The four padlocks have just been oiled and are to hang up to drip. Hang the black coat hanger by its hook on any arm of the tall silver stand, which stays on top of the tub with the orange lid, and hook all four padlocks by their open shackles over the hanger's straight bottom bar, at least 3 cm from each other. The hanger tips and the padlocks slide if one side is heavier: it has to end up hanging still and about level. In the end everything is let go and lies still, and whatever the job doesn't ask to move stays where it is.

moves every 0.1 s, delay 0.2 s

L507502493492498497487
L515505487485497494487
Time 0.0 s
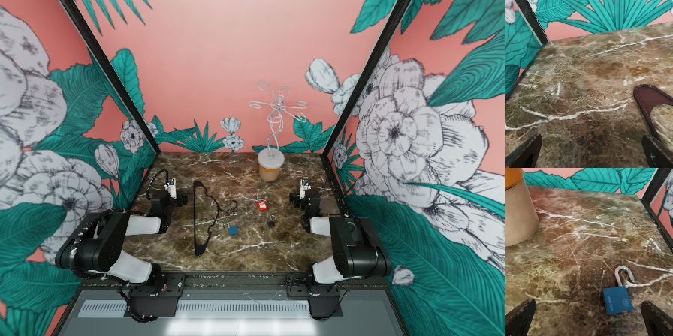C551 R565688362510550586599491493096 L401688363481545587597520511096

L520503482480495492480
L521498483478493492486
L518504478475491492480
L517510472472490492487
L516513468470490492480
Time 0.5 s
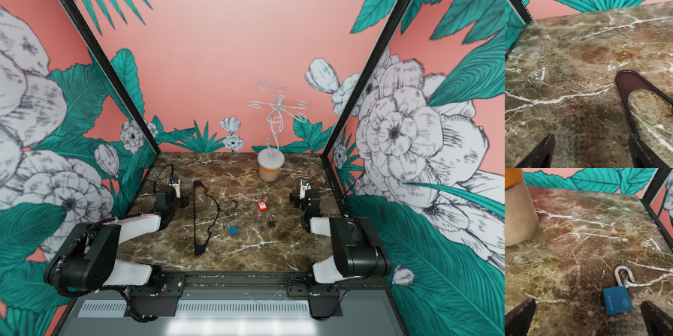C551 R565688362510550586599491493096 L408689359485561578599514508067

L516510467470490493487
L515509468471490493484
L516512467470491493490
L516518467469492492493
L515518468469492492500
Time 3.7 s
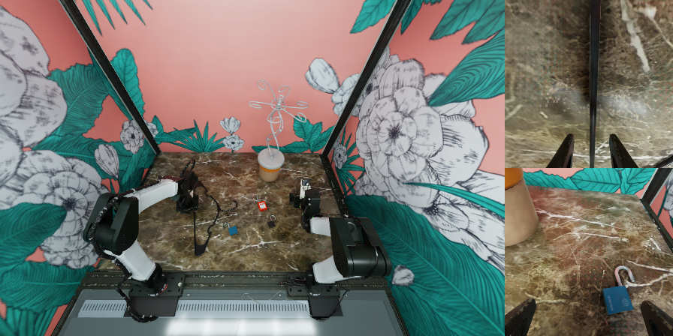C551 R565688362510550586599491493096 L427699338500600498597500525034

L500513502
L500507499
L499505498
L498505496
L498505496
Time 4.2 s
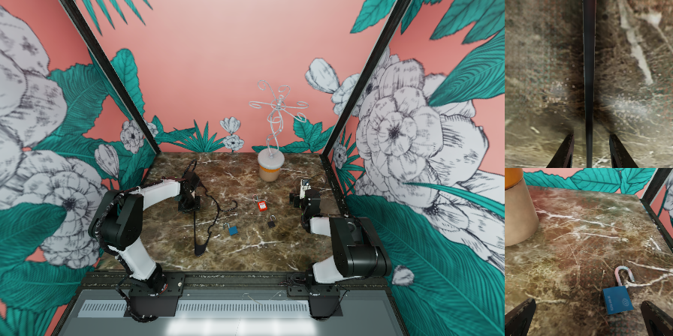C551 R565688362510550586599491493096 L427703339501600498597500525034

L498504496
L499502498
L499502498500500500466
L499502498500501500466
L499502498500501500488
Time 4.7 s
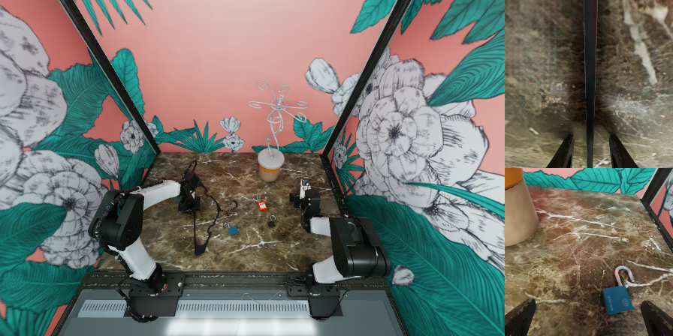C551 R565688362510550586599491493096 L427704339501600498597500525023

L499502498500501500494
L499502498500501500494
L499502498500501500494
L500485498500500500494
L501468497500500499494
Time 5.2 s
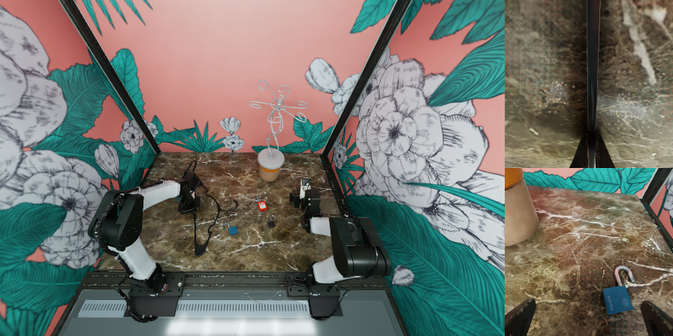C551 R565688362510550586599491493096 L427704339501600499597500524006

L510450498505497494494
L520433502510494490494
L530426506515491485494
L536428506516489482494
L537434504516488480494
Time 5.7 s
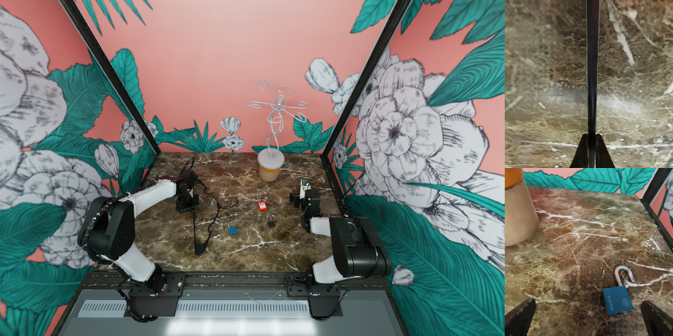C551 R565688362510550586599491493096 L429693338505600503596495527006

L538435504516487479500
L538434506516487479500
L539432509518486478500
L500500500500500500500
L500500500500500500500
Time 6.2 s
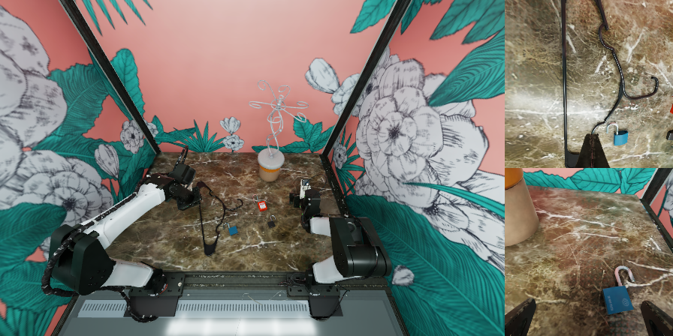C551 R565688362510550586599491493096 L442673337522595522589471536000

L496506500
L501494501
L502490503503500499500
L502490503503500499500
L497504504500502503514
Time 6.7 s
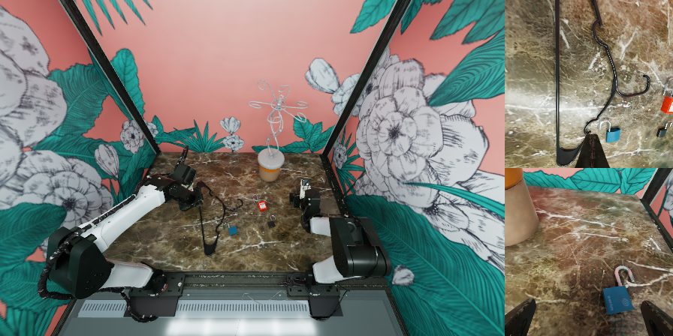C551 R565688362510550586599491493096 L443673336523595522588470538000

L492519506496504507511
L490525506495504509508
L487533507493505511511
L486531507494505511511
L486530508495505511506
L488520508497504508500
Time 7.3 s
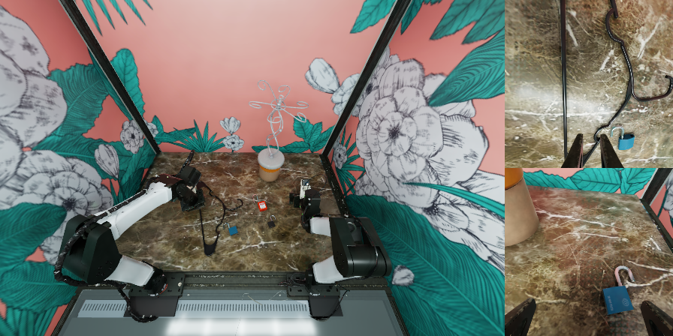C551 R565688362510550586599491493096 L442682336516598513591480536019

L489515507498503507512
L490513507499503506512
L490514508498503506506
L491513508498502505500
L491510507499502505500
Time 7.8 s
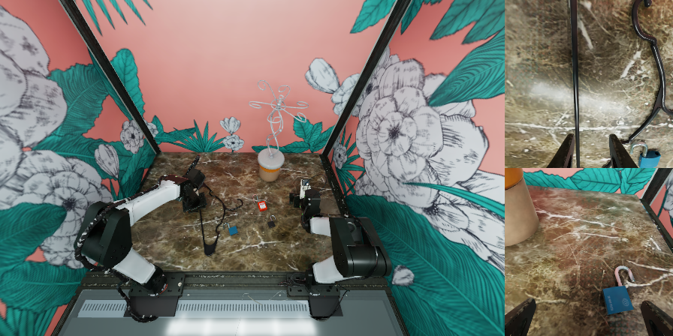C551 R565688362510550586599491493096 L439691337508600505594491533033

L493507508500502504500
L493506508500502504500
L493507508500501504500
L493507508499501504500
L494504508500501503500
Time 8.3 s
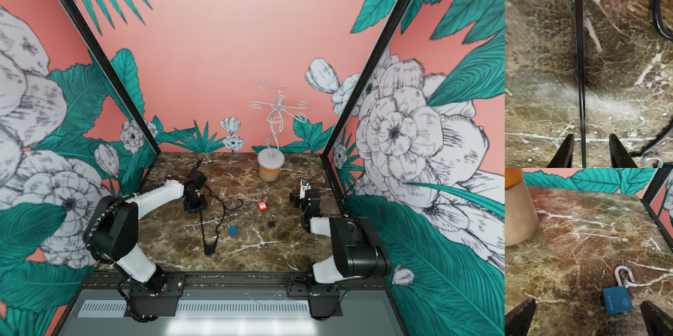C551 R565688362510550586599491493096 L437696337504600501595496531033

L495501508
L496497509
L496496508
L496496508
L497497507
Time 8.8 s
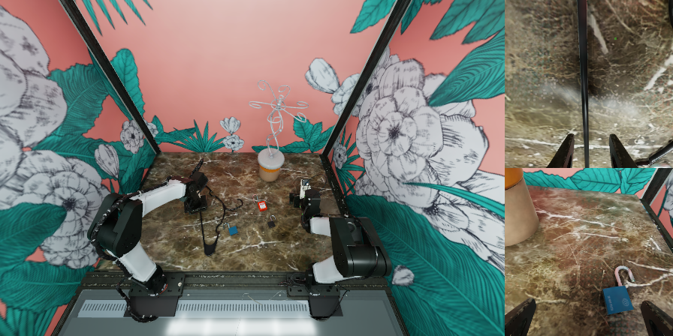C551 R565688362510550586599491493096 L437698337502600500595498530033

L498498504
hold
hold
hold
L499506498
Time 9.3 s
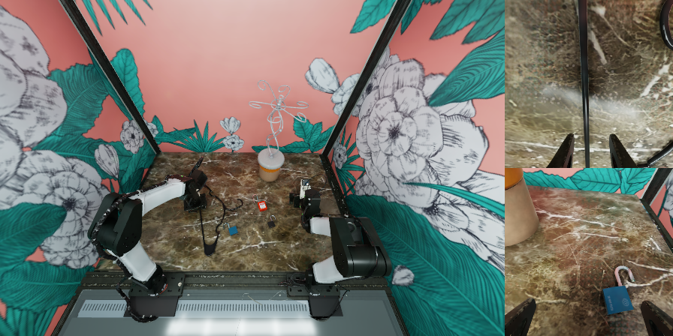C551 R565688362510550586599491493096 L436697339501600502595498530033

L499510497499499501500
L498514496
L498513495
L498513493498499501500
L498512493
L498514493
L498515492497499501500
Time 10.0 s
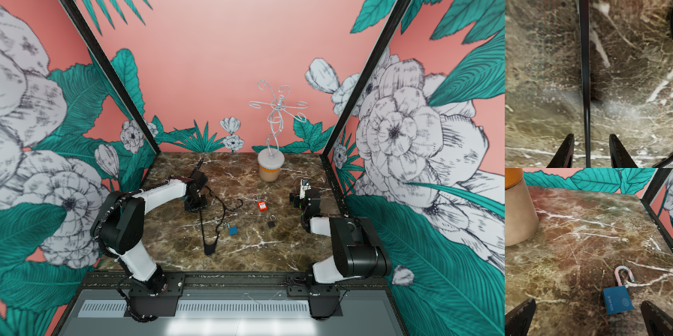C551 R565688362510550586599491493096 L436699339500600501595499530033

L498515492497499501500
L498512493
L498508493
L498506494
L498506494
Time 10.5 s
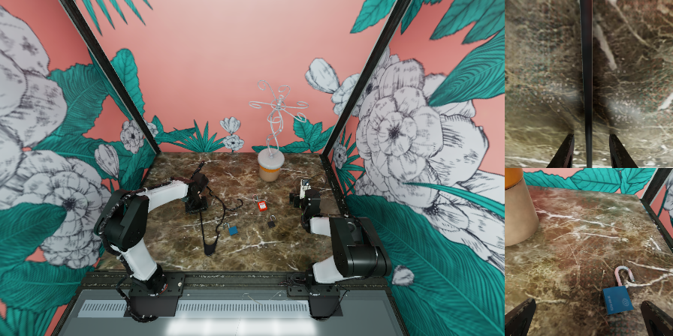C551 R565688362510550586599491493096 L435703338500600499595501530033

L498506493
L498506493
L499505494
L500502497
L500502497
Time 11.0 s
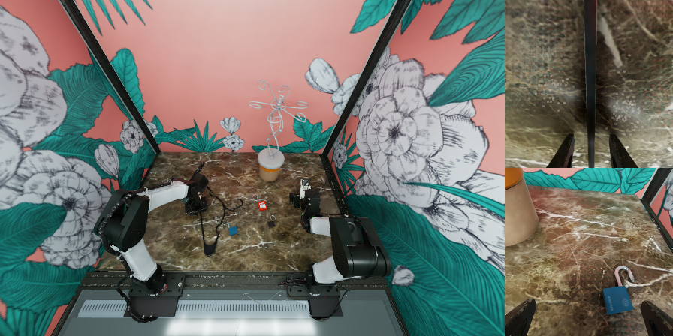C551 R565688362510550586599491493096 L435704337499600499595501530033

L500502497500499500466
L500502497500499500466
L499502496499499500487
L498502496499499501494
L498502495498499501494
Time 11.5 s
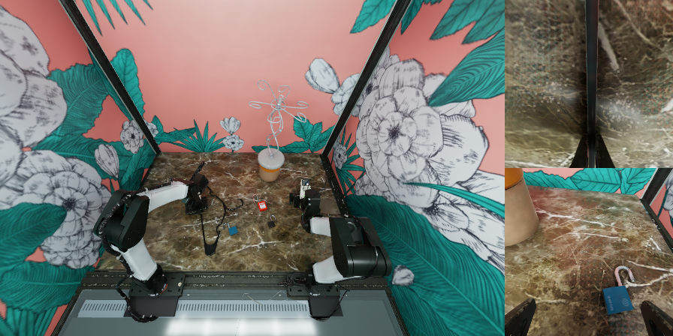C551 R565688362510550586599491493096 L435704338500600500595500530006

L499502495499499501494
L498502496
L498502496
L498502497
L498502497
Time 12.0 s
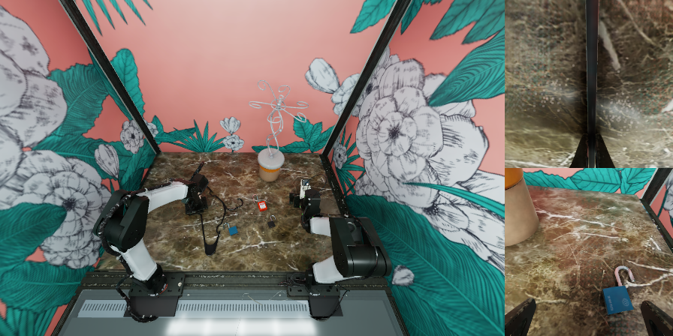C551 R565688362510550586599491493096 L435704338500600500595500531006

L498502497
L498502497
L498502497
L498502497
L498502497
L498502497
L498502497
L498502497
L498502497
L499485497
L500468497499500500494
L508450498504497495494
L518434502509495490494
L530426509516493484494
L538425511519492480494
L541429509519491478494
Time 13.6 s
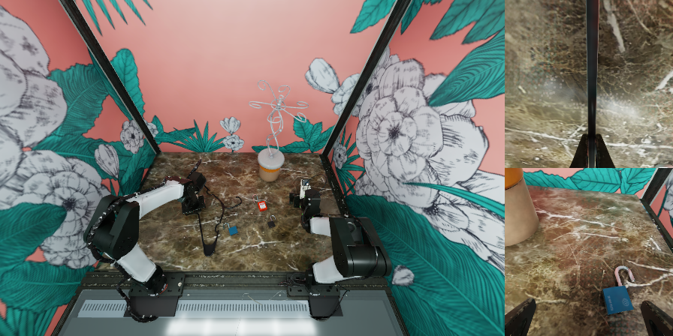C551 R565688362510550586599491493096 L435694336501600502594499535006

L542431509519490478494
L543430511520490477494
L545427514521490476494
L546426517523490475494
L537440518519493479494
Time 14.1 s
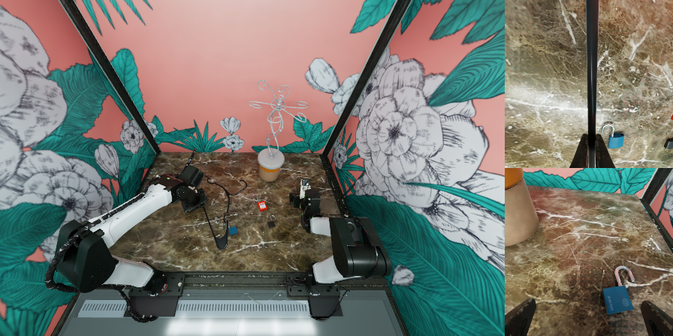C551 R565688362510550586599491493096 L446675335516596521586476544006

L538439519520493479494
L541438521521492478494
L549430523525491476494
L539435523523493479494
L540434526524491478494
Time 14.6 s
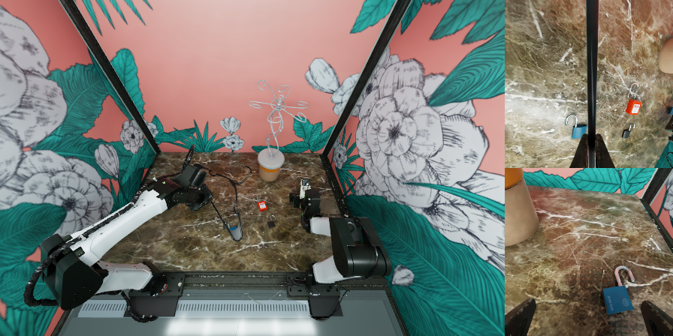C551 R565688362510550586599491493096 L457664337528589537576456548006

L543434528525490477494
L538439524523493480494
L541439526524493478494
L541440529524491478494
L540443526522493479494
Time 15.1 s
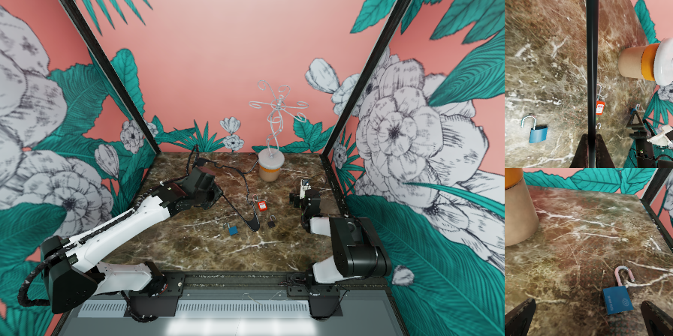C551 R565688362510550586599491493096 L469655340536577553564438546006

L545448526522493479494
L546448528523492478494
L543448526522493479494
L545448527522492478494
L546447529523491476494
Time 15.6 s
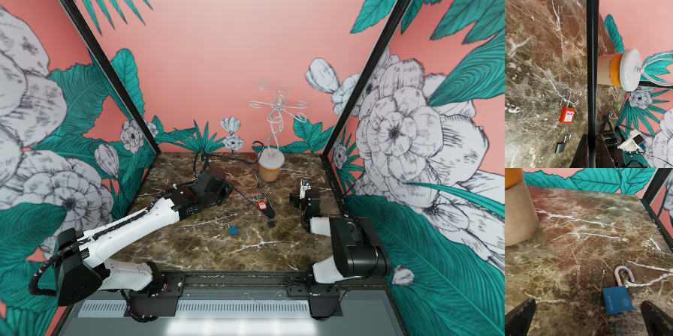C551 R565688362510550586599491493096 L482650346539563567551424541006

L545446527523492477494
L548443527524492476494
L536439523521494478494
L539436524522494476494
L537438522521494477494
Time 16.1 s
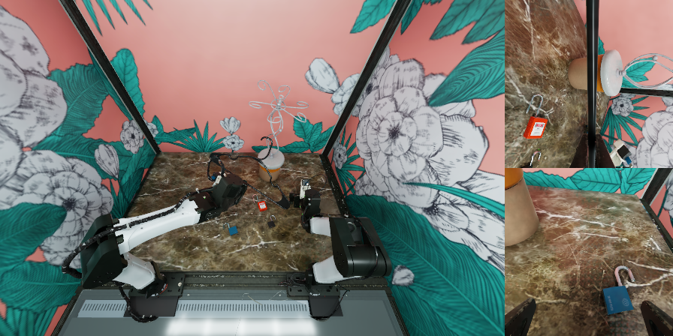C551 R565688362510550586599491493096 L495651353538549578540415534006

L545440523522494476494
L547443521522494476494
L543442520522494476494
L531441515519495478494
L526440513518495479494
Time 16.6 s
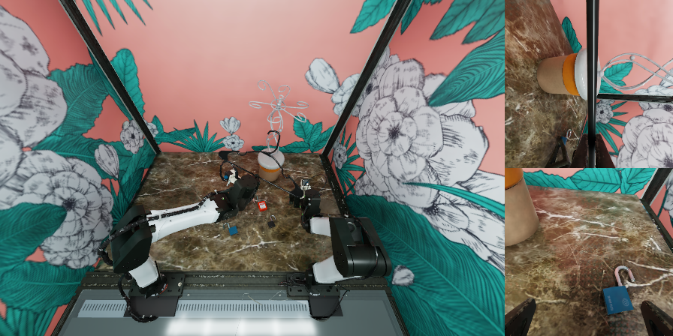C551 R565688362510550586599491493096 L508650360537533587527407524006

L524440511517496479494
L525443511516497480494
L523449508515498483494
L520451506514498484494
L518450504513499485494
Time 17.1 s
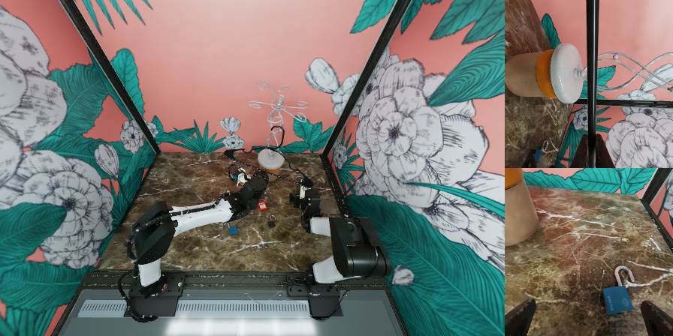C551 R565688362510550586599491493096 L516647364534520592516402515006

L515451505513499486494
L515452505512499486494
L516453504512499487494
L515454502512500488494
L512455500511501489494
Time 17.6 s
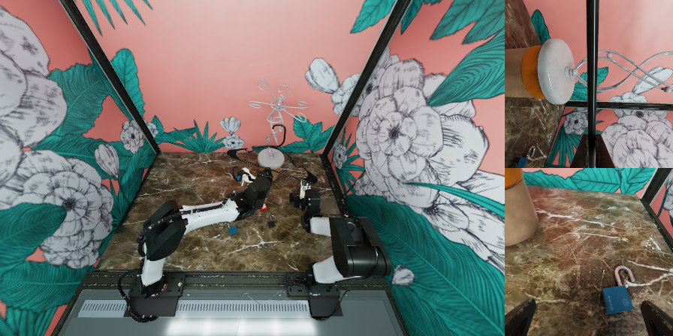C551 R565688362510550586599491493096 L520645367532513594510401511006

L509455498510502490494
L508455499510502490494
L508456499509502490494
L509456499509502490494
L508461498508502491494
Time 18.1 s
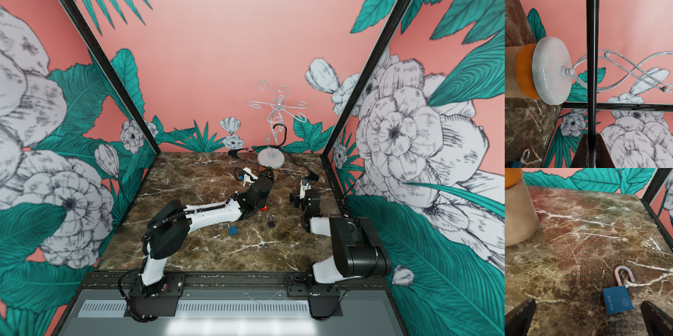C551 R565688362510550586599491493096 L522644367531511594508401509006

L505471498506502493494
L503485498504501496494
L501492499
L501495499
L501498499
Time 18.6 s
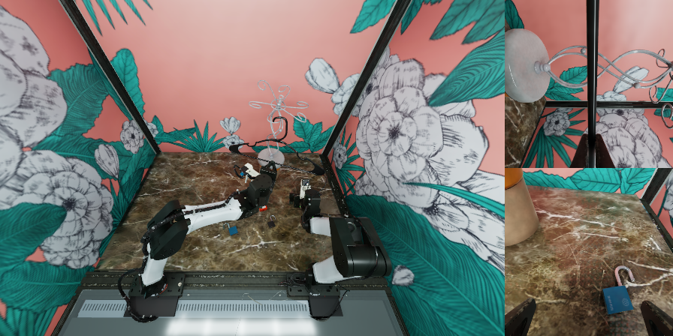C551 R565688362510550586599491493096 L524635367532502595501400501006

hold
hold
hold
L504500514
L508502529
L508505531
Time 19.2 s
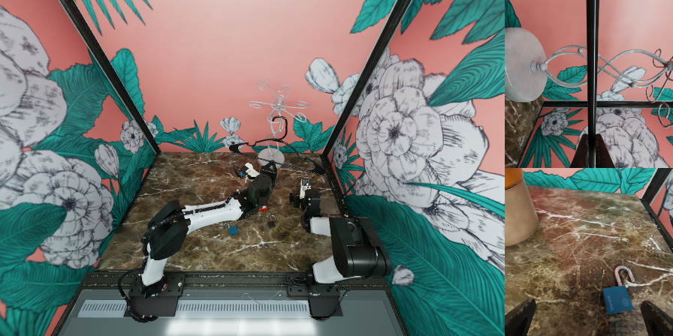C551 R565688362510550586599491493096 L524634367532500595499400500006

L504517538497499504494
L502524543496499506494
L503521536496500506494
L499520537496501506494
L496519538496501506494
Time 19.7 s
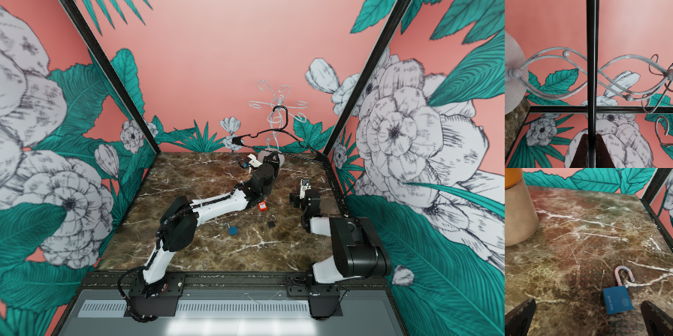C551 R565688362510550586599491493096 L527630379531496595495400497006

L497517531496502505494
L487521524496501505494
L480525515496501505494
L480524510496501505494
L485523505497501503494
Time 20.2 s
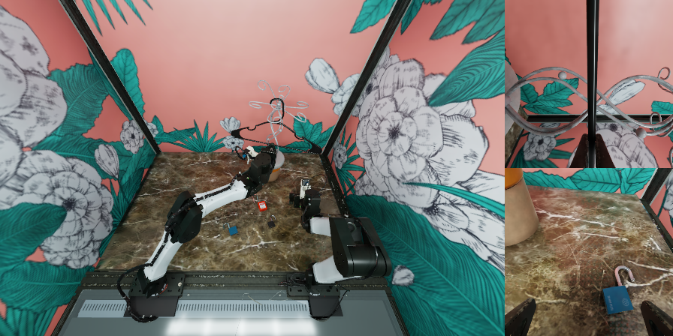C551 R565688362510550586599491493096 L524631391531497595496400498006

L488508502
L491501500
L491501500
L492500500
L492502501
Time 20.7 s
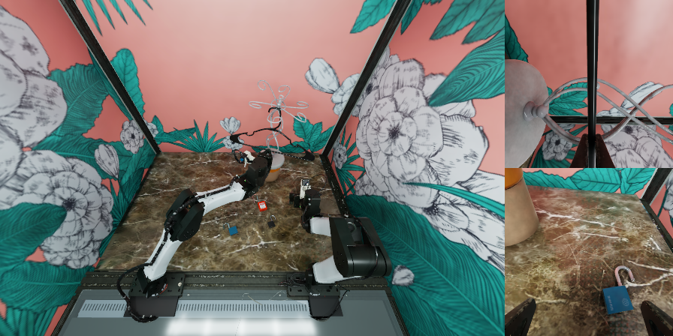C551 R565688362510550586599491493096 L522642392532502595501400502006

L492503501
L492507501
L492508501
L492507502
L493505502
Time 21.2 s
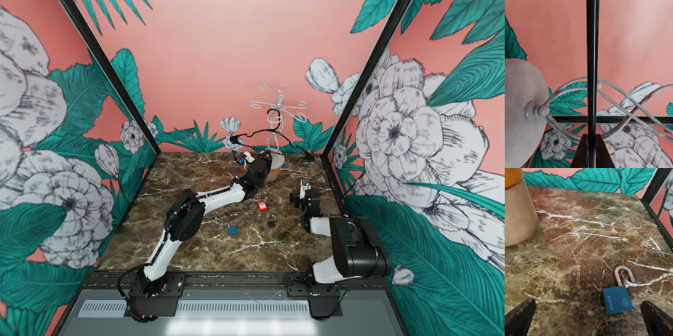C551 R565688362510550586599491493096 L521642392532500595500400501006

L493505502
L493506502
L493506502
L494504502
L495501502
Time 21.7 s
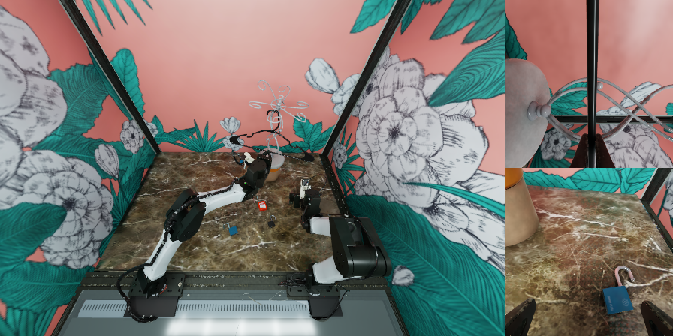C551 R565688362510550586599491493096 L521643392532500595499400500006

L497501501
L498500499
hold
hold
hold
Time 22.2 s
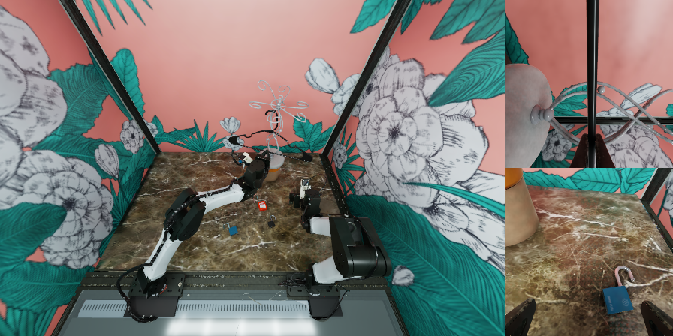C551 R565688362510550586599491493096 L520644393532500595499400500006

hold
R506502501496499500500 L500500500499500501524
R512503501491499500500 L500500500499500500524
R517504502488499501500 L495501486500501501518
R516503502486498501500 L490499472
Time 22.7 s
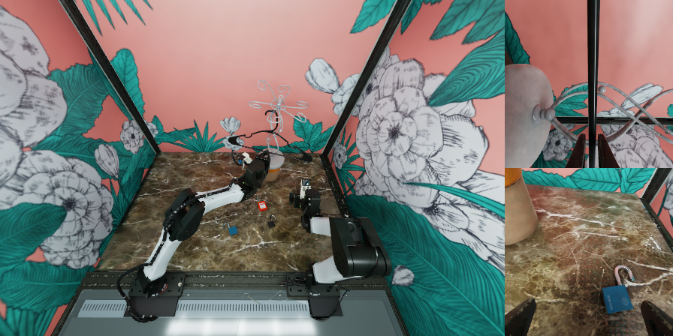C551 R566689362511551585599490493096 L520644392532501595500400501020

R508504499489497501500 L491496473
R505506496488496501500 L493493472500503500500
R505507495488496501500 L494498469497505502500
R508504498489497501500 L492508467494506505500
R509503499489497501500 L492514466491507508507
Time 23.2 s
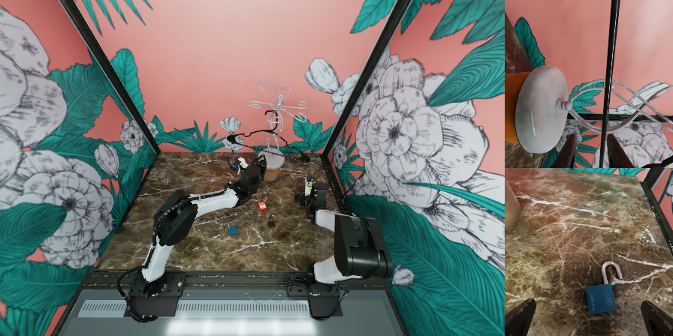C551 R572690363510562578599490495096 L514648384533507594505400506029

R508506497487497501500 L492522465489508510507
R506509496487497502500 L494526468488508511500
R506512495486497502500 L493530467487509512500
R506514493485497502500 L493532466487510513500
R505513494486497502500 L493532466487509513500
